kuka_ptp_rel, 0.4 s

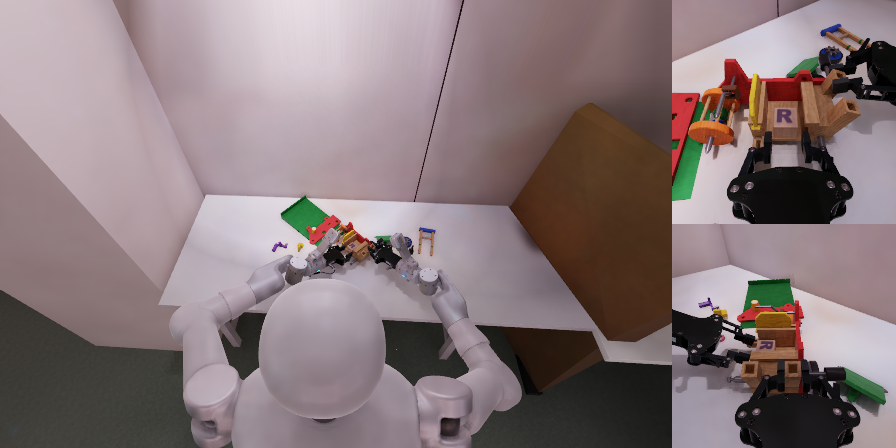R joints 35 40 -46 -76 47 4 23, 604 -131 80, 70 69 -22, 70 -71 -1, 18. L joints -62 29 86 -76 -70 12 2, 599 -26 51, 63 -65 -43, -72 -70 0, 34. Camera -122 -31 1109, 63 4 -78, 4 -100 -1

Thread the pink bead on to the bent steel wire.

R: GRIP(3.7)
L: PTP_REL {A1 -0.68, A2 2.36, A3 -0.19, A4 -3.10, A5 -1.31, A6 3.12, A7 0.92}
L: GRIP(34.0)
